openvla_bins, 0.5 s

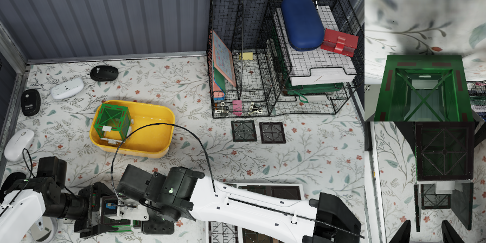R -74 226 727, -29 46 84, -3 -88 47, 38. L -176 236 791, 72 31 62, -5 -87 50, 77. Camera 864, -1 -49 -87

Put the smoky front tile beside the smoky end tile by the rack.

128 128 128 128 128 129 108 128 128 128 128 128 128 101
